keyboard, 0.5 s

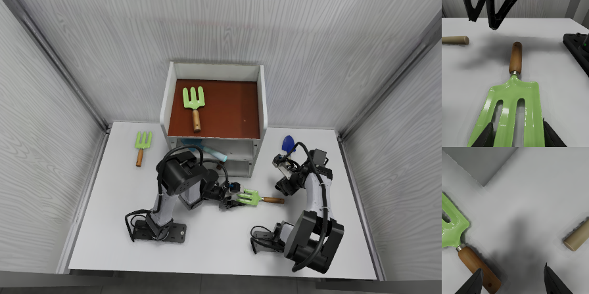R 268 896 353, -27 91 30, 76 1 65, 61. L 108 956 306, 94 34 -7, -7 -2 -100, 47. Camera 976, 2 87 50, 100 -2 0

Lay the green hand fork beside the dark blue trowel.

R> a21 f2 s36 q20 x1 L> r3 z45
